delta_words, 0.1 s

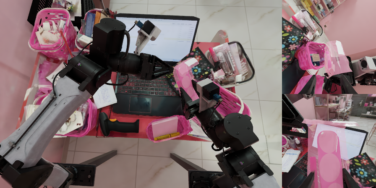R 137 462 157, -41 21 89, 91 0 42, 44. L 65 412 196, 95 32 0, 27 -79 -54, 43. Camera 735, -2 96 28, 100 2 0

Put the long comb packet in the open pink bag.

R up 4 tipaway 0 close 6 L right 0 tipaway 0 close 1
